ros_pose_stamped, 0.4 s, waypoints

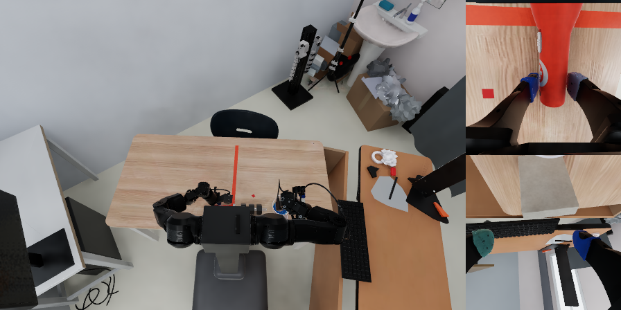R 162 -333 170, 10 -53 -84, 99 -3 13, 94. L 200 65 35, -16 -30 -94, -99 4 16, 34. Camera -163 -38 1292, 47 3 -88, 2 -100 -2
right_pose: {position: {x: 0.1622, y: -0.3327, z: 0.1704}, orientation: {x: 0.702, y: 0.654, z: -0.152, w: 0.237}}
right_gripper: {position: 0.0941}
left_pose: {position: {x: 0.2001, y: 0.0654, z: 0.0353}, orientation: {x: 0.690, y: -0.703, z: 0.051, w: 0.165}}
left_gripper: {position: 0.0338}

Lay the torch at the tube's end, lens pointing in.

right_pose: {position: {x: 0.1625, y: -0.3327, z: 0.1705}, orientation: {x: 0.703, y: 0.654, z: -0.150, w: 0.236}}
right_gripper: {position: 0.0948}
left_pose: {position: {x: 0.1976, y: 0.0653, z: 0.0324}, orientation: {x: 0.690, y: -0.702, z: 0.050, w: 0.169}}
left_gripper: {position: 0.0000}
